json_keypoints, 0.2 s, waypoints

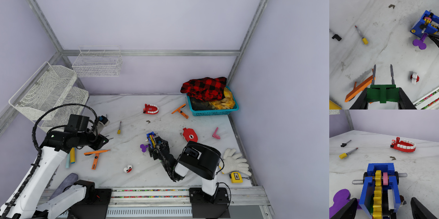R 272 -20 75, 86 44 -28, 45 -89 -1, 76. L 225 233 221, 43 -25 -87, -50 -87 0, 39. Camera -105 -70 883, 62 -1 -79, -1 -100 1
{"right": {"points": [169.5, -72.8, 108.4, 250.5, 22.3, 75.3, 293.9, -63.1, 74.7]}, "left": {"points": [173.5, 263.0, 324.9, 210.5, 207.6, 220.8, 240.2, 258.9, 220.9]}}

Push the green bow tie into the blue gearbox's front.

{"right": {"points": [175.9, -66.4, 110.9, 256.4, 29.7, 79.7, 300.8, -55.1, 79.5]}, "left": {"points": [173.0, 262.8, 325.1, 219.6, 224.4, 220.9, 229.5, 241.8, 220.9]}}
